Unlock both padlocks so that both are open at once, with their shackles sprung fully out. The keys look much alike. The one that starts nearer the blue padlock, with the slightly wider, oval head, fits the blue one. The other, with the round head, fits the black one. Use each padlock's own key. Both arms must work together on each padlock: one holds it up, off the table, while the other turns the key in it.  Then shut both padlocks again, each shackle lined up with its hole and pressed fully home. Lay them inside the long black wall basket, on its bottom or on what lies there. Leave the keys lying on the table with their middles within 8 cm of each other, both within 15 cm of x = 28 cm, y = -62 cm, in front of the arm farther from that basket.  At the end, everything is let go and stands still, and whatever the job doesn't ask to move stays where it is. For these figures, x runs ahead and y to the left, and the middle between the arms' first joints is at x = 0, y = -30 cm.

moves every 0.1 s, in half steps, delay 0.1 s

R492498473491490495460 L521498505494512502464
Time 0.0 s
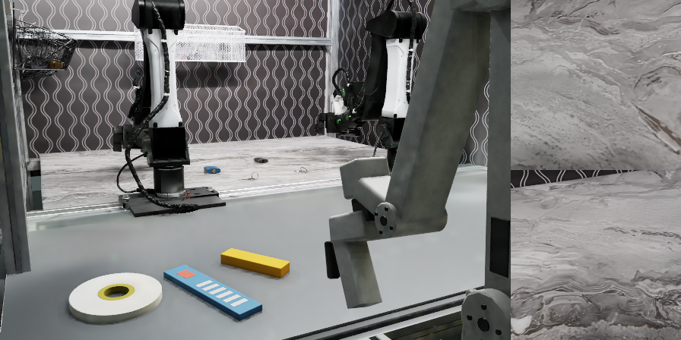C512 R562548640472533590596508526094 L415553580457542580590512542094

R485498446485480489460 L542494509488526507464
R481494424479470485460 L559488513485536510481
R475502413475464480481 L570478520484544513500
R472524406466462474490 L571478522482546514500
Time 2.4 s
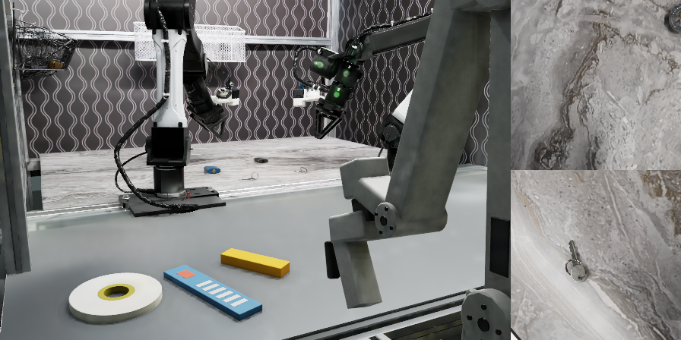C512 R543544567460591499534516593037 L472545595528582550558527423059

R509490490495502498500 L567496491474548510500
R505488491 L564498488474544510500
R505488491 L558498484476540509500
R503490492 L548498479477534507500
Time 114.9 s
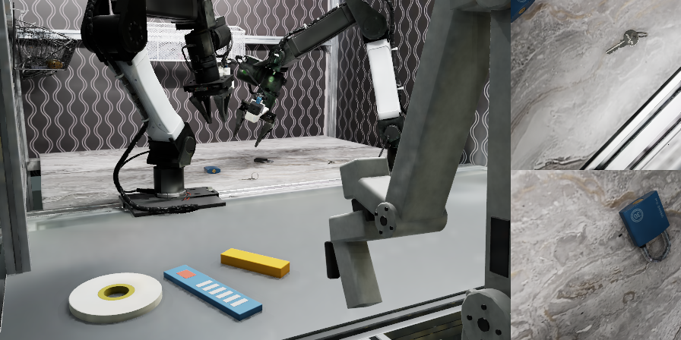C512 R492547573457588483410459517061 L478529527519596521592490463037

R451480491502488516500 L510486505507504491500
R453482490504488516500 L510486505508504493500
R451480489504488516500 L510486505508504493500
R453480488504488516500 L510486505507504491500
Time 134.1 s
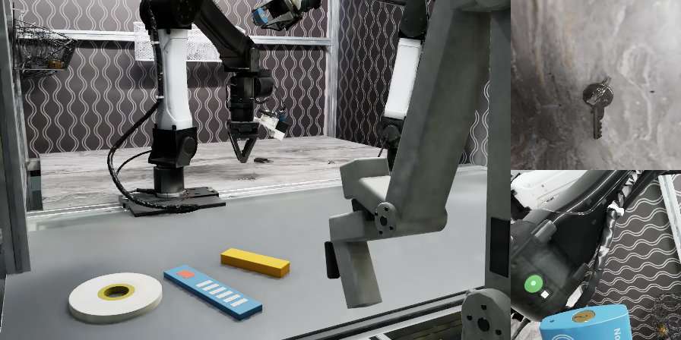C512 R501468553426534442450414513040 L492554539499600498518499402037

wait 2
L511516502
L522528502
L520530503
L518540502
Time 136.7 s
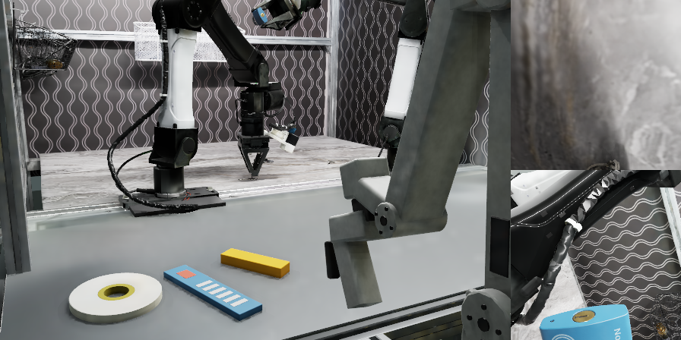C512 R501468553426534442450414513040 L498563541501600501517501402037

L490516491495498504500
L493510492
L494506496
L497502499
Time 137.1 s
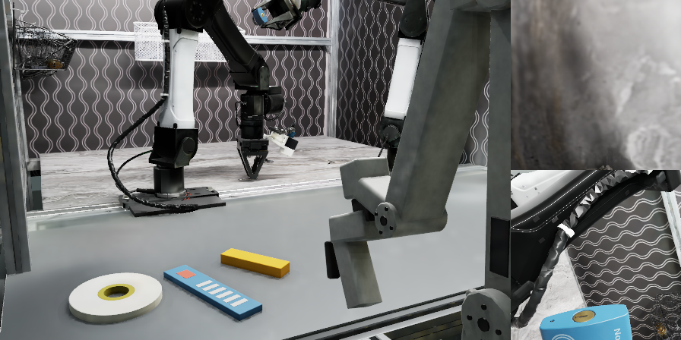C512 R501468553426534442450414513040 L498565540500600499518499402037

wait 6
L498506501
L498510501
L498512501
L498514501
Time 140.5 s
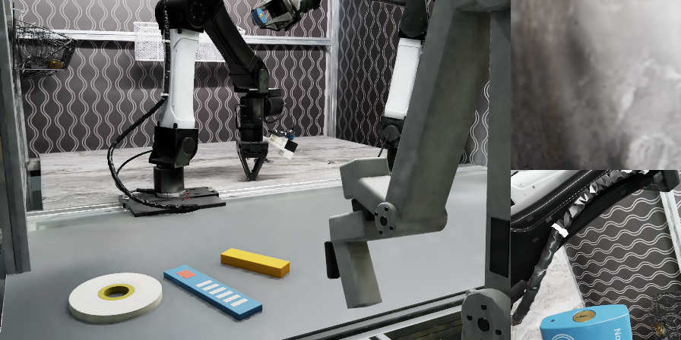C512 R501470553425533442451414514040 L497566539499600498518499402018

R494512507503506512490 L503404503510502492490
R496482506505504513490 L503404497520506486490
R501486504504504509490 L503412492526510483490
R505494502 L506422487531514481490
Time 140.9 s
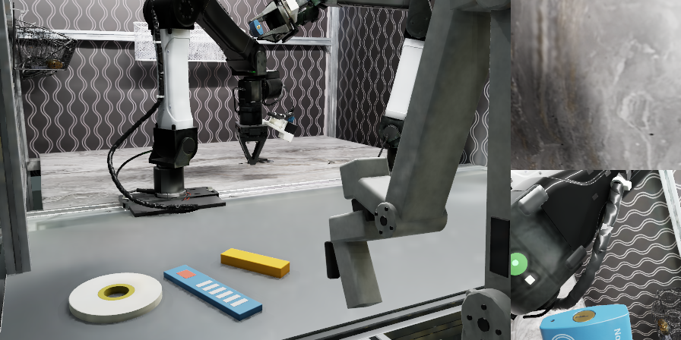C512 R499474554424530443454412515040 L498554540504600505518504402018

R507498502 L502434484534516482490
R509500501 L501440487538516481490
R509502501 L507438495541516480490
R509502501 L511434502544516476490
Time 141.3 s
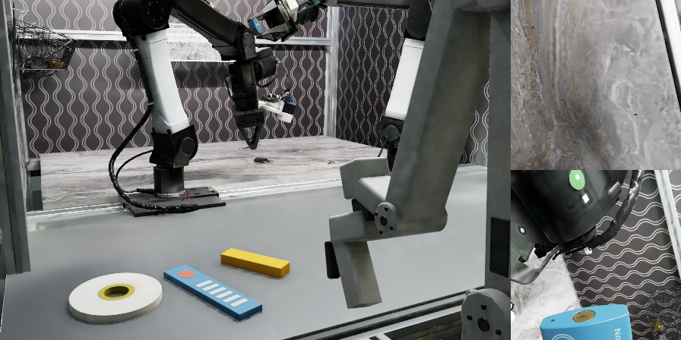C512 R499474554423530444455412515040 L498544536515597519512518402018

R509504501 L516432507546516475490
R509504501 L517430506548516475490
R509504501 L517428506548516475490
R509504501 L518424508549516472490
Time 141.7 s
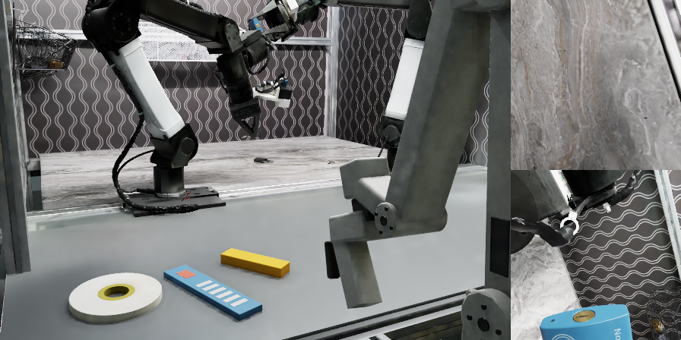C512 R499474554423529444455412515040 L499536533529589536508535407018

R509504501 L519422510549514472490
R507502502 L521420509549514472490
L520418507549514472490
R500502504 L520414507551514471490
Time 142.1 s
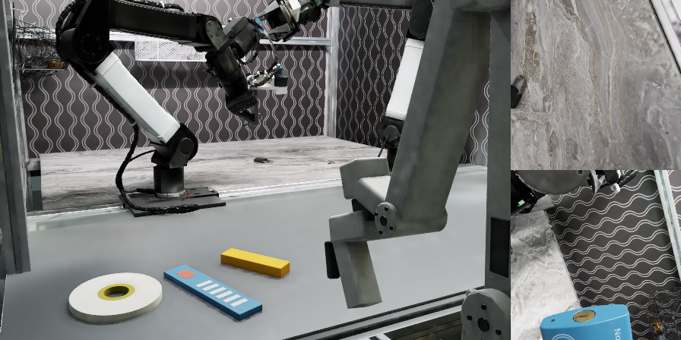C512 R500474553423529444456411515040 L500528531542576549505552415018

R497504503 L518412508552514469490
R497502503 L520408507552512469490
L520406507552512467490
L521398505553512466490
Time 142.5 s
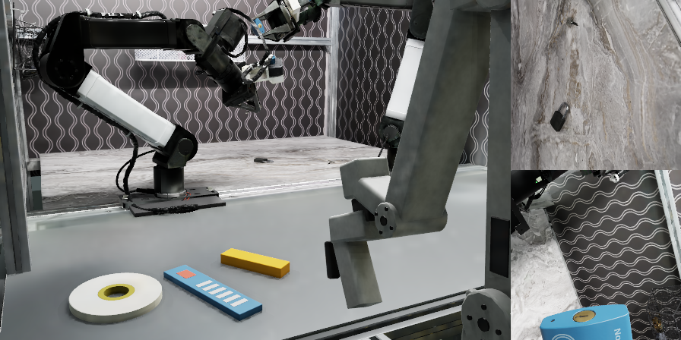C512 R500474554422530444456412515040 L501520529555559559506568427018

L517400506553512464490
L516394502553512464490
L515390500554512462490
L516386498554512462490
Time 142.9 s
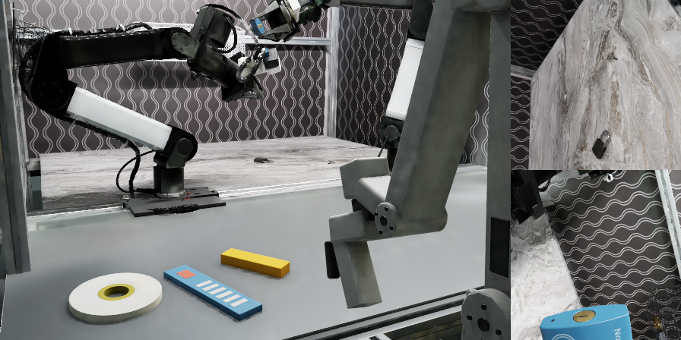C512 R500474554422530444456412515040 L503512528566540564509580441018

L515384494555512459490
L512382493555512459490
L509378490554514457490
L508374486554514457490
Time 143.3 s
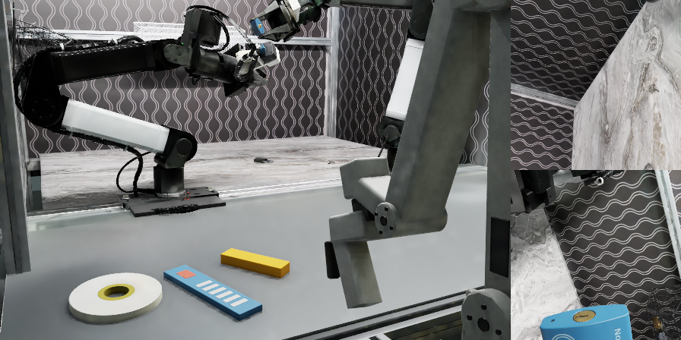C512 R500474554422530444456412515040 L505503527574519565515589457018

L506372483556516457490
L505372479556516457490
L500370478557518454490
L498368473557518454490
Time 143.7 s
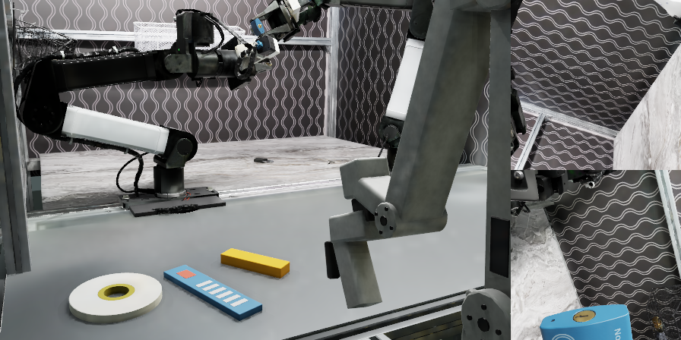C512 R500474554422530444456412515040 L507495526579497561524593473018

L495366470559520453490
L497368465558520456490
L494376468557518458490
L491390482550516463490
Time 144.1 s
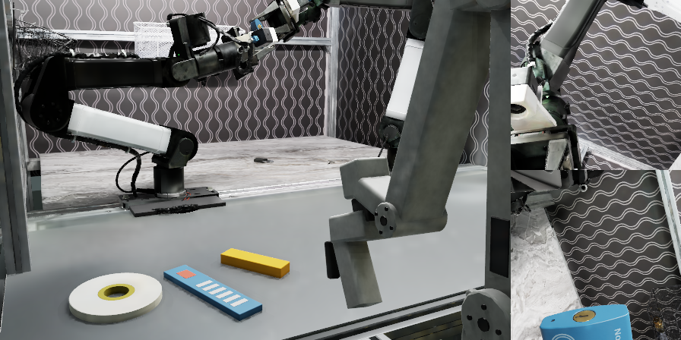C512 R500474554422530444455412515040 L509484525582475551536593489018

L484402498545512467490
L480418508535510474490
L481432501527512476490
L483440494524514480490
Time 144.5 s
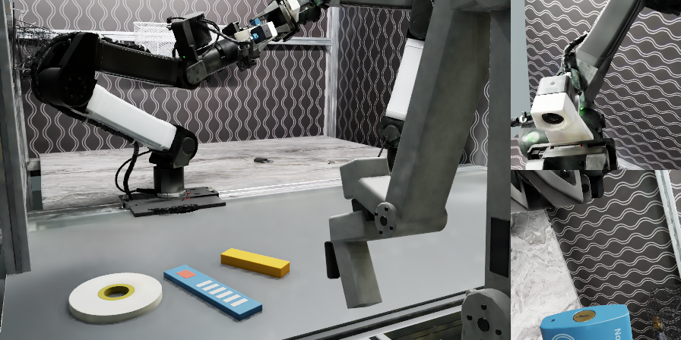C512 R500474554422530444456412515040 L509478530580463547542591499018

L487446488521512483490
L487454490518510486490
L487456490516508487490
L486458492515504488490
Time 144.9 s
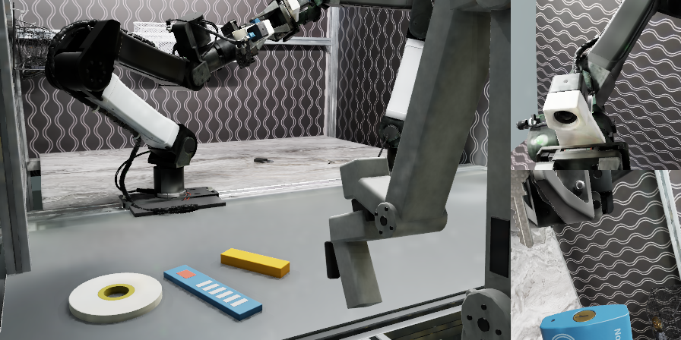C512 R500474554422530444456412515040 L508476533581459542545589500018

L487460494515504488490
L488460496515502488490
L486462497515502490490
L488462492513502490490
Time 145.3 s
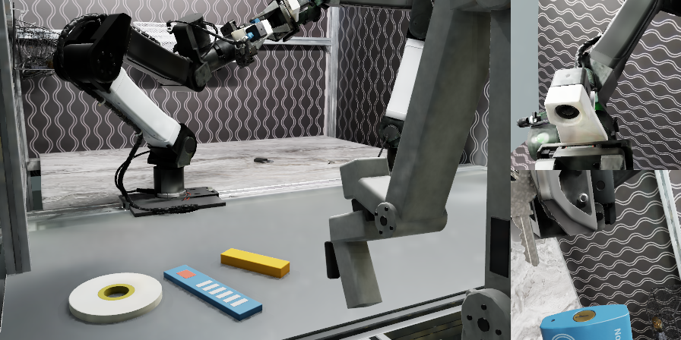C512 R500474554422530444456412515040 L508476535581458541546589500018

L488460485515502490490
L489460483515502490490
L488460485513500490490
L489464487512500491490
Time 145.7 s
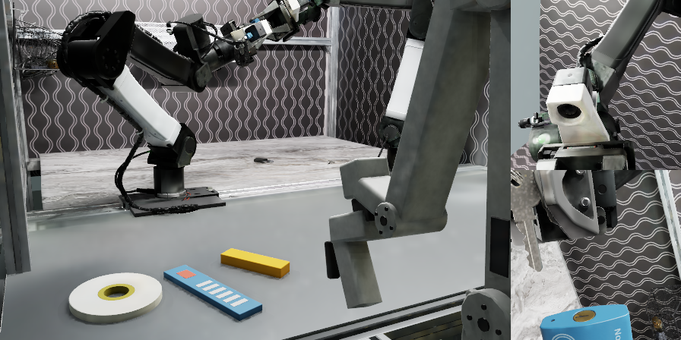C512 R500474554422530444456412515040 L508475535581457540546589501018

L489464487512500491490
L489464487512500491490
L489464487512500491490
L489464487512498491490
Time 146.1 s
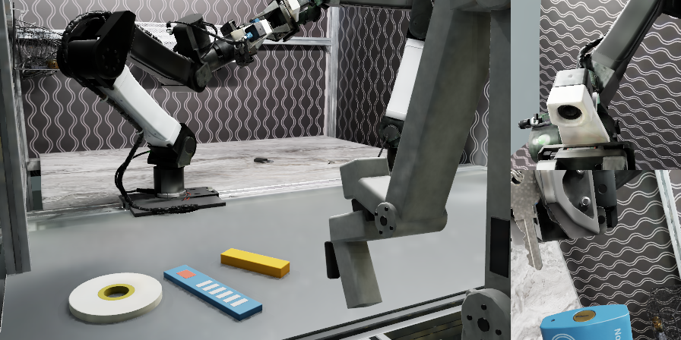C512 R500474554422530444456412515040 L508475535581457540546589500018

L489464489512498491490
L489464489512498491490
L487464490512498491490
L487464490512498491490
L487464490512498491490
L487464490512498491490
L489464487512498491490
L489464487512498491490
L487464490512498491490
L487464490512498491490
L487464490512498491490
L489464489512498491490
L489464487512498491490
L489464487512498491490
L487464490512498491490
L487464490512498491490
L488466492512498491490
L489466494512500491490
L488466496510500492490
L489468498510502492490
L489466494510502492490
L491464493510502492490
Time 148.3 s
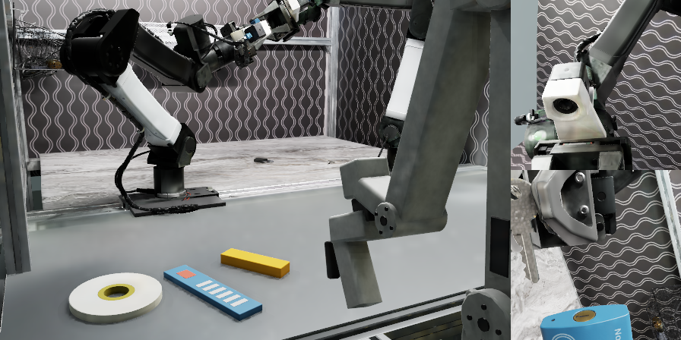C512 R500474554422530444456412515040 L508476536581458541546589499018

L490462491512502491490
L489462494512502491490
L490462495512502493490
L490460495512504493490
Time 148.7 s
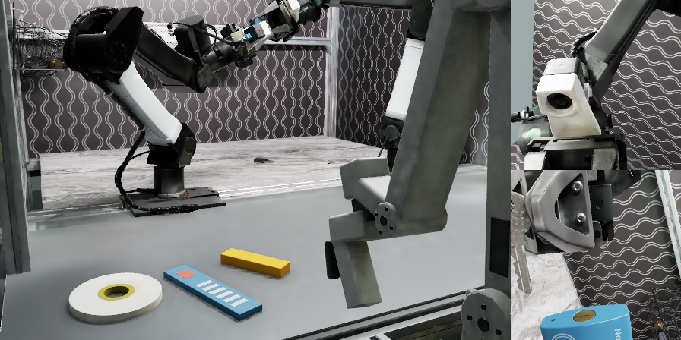C512 R500474554422530444456412515040 L508477537582460541546589496018

L491458493512504493490
L490454491512504491490
L490450487515502490490
L490448487515502490490
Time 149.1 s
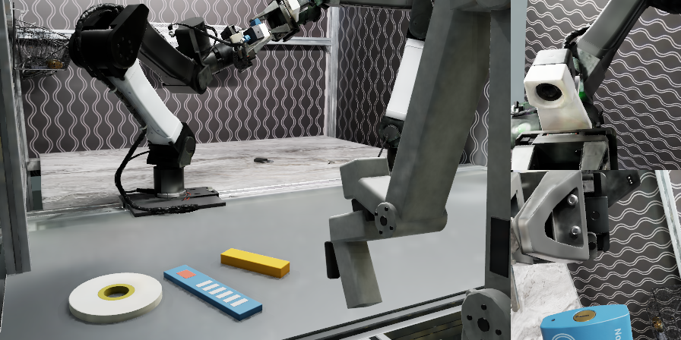C512 R500474554422530444456412515040 L508478539583461540545589493018

L490450487516500492490
L489450487516500492490
L489450487516500492490
L489450487516500492490
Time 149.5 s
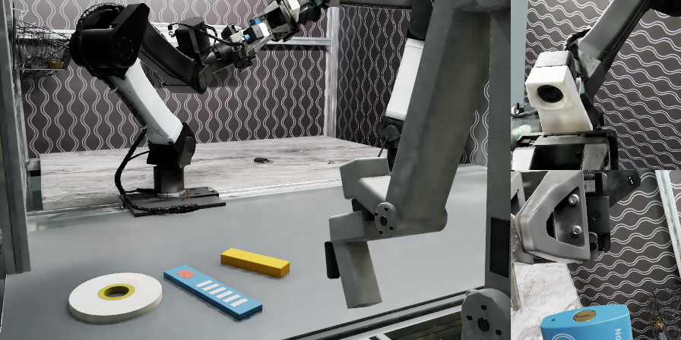C512 R500474554422530444456412515040 L508478539583461540545589493018

L490450487516500492490
L490450487516498492490
L489452487515498490490
L489452487515498490490
L489454489515498490490
L489452487515498490490
L489454489516498492490
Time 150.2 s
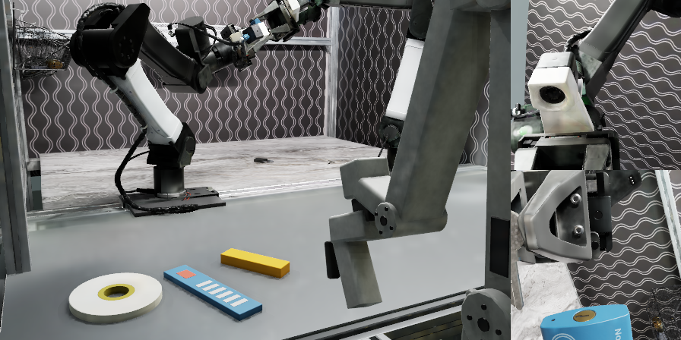C512 R500474554422530444456412515040 L508478539583461539545589493018

L489454489516498492490
L491454488516498492490
L491454488516498492490
L491454488516498492490
L489454489515498490490
L489454489516498492490
L490460491514498492490
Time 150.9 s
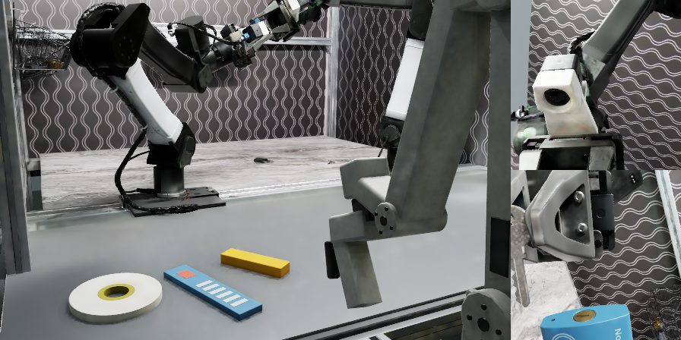C512 R500474554422530444456412515040 L508477538583460538546589495018

L493466492510498494490
L493468492510498494490
L493470492509498494490
L493470492509498494490
L493470494509498494490
L492472497509498494490
L492470497509498494490
L491468495509498494490
L491468495509498494490
L490468495509500494490
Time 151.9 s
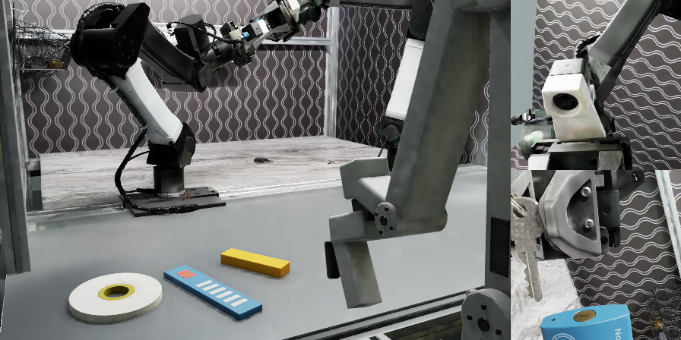C512 R500474554422530444456412515040 L507475538583459538546589496018

L490470495509500496490
L491470495509500496490
L493470492509500496490
L494470491509500496490
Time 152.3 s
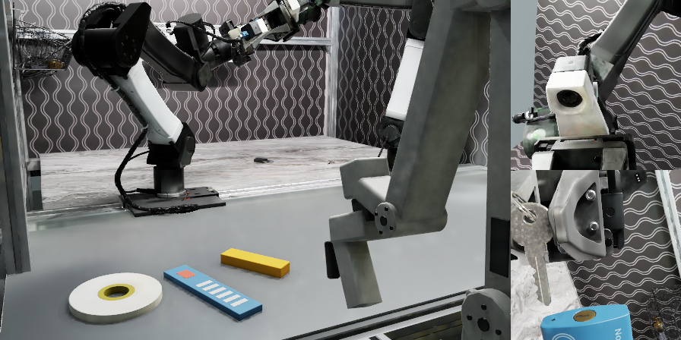C512 R500474554422530444456412515040 L507475538583459538546589497018

L493472494507500497490
L493472494507500497490
L493474494507500495490
L495476493507500495490
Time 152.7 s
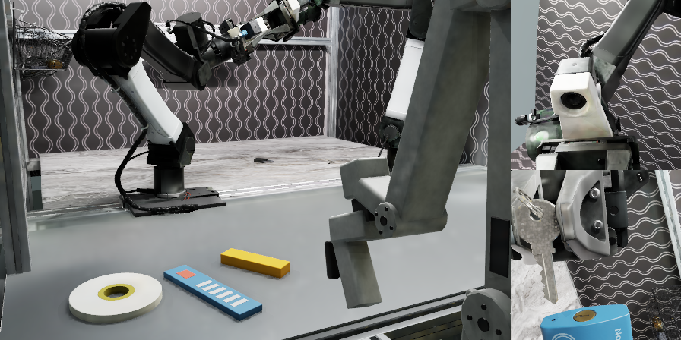C512 R500474554422530444456412515040 L507474538583458538546589497018

L495476493507500495490
L495476493507500495490
L493476494507500495490
L493476494507500495490
L496478495507500497490
L496480495506500498490
L496480495506500498490
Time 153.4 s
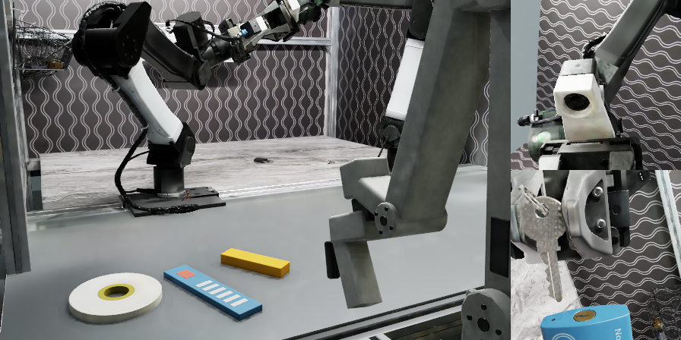C512 R500474554422530444456412515040 L507473538583458537546589497018

L496482495506500498490
L496484495
L494484496
L494484496
L496484495
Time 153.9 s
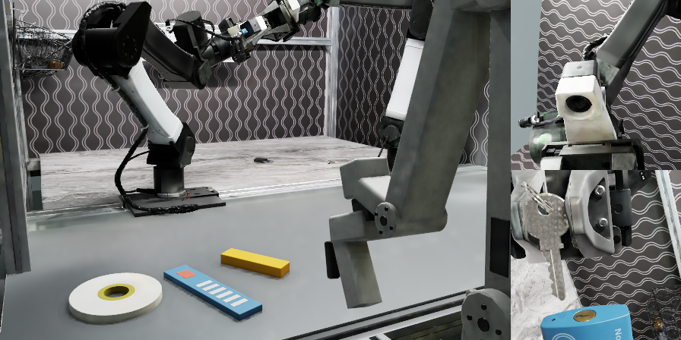C512 R500474554422530444456412515040 L507473538583458537546589498018

L496484495
L496484495
L496484495
L496484495
L496484495
L496484495
L497488497
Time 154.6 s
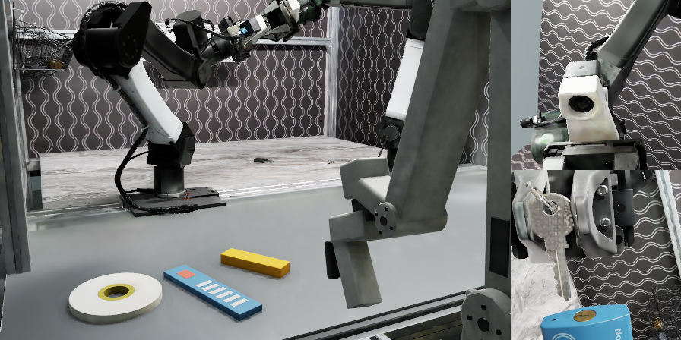C512 R500474554422530444456412515040 L506472538583457537547588498018

L499494498
L499496498
L499496498
L499496498
L498496501
L498496501
L497496503
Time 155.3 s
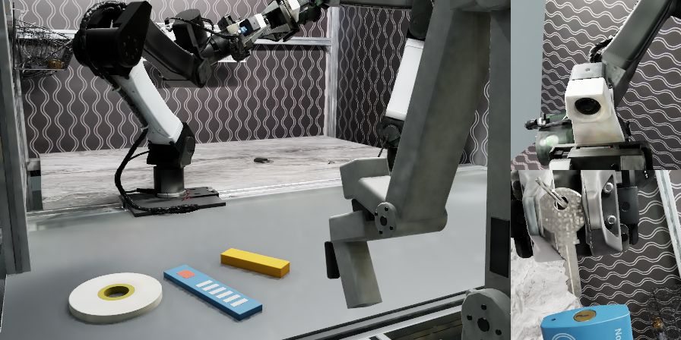C512 R500474554422530444456412515040 L506471538582456536547588499018

L497498503
L498500505
L498500505
hold
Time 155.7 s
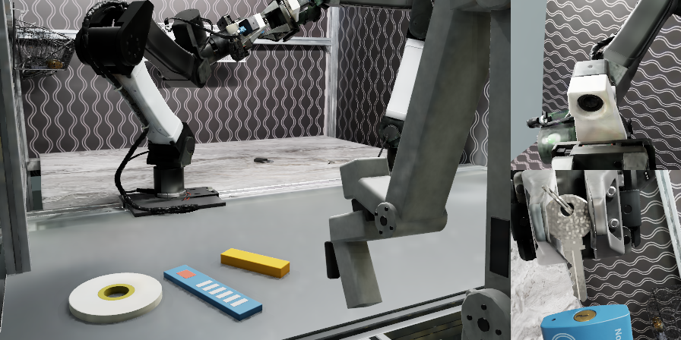C512 R500474554422530444456412515040 L506471539582456536547588499018

hold
hold
hold
hold
